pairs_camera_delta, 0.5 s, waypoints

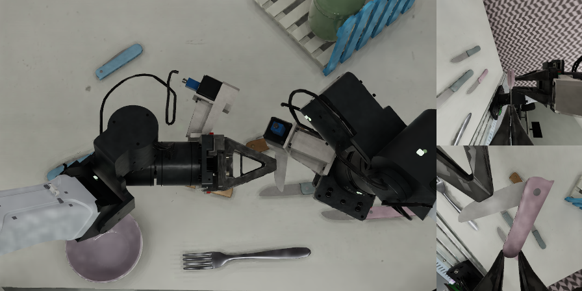R 150 37 727, -9 9 99, 41 -90 12, 20. L 64 25 728, 99 1 12, 12 -11 -99, 1. Camera 853, -1 -32 -95

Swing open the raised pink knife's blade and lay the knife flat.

R: position x=+9 y=-2 z=+1 rotation rx=+1.4 ry=-3.2 rz=-27.0 grip=-20 | L: position x=-13 y=+23 z=-7 rotation rx=-1.3 ry=+0.7 rz=+11.5 grip=-1
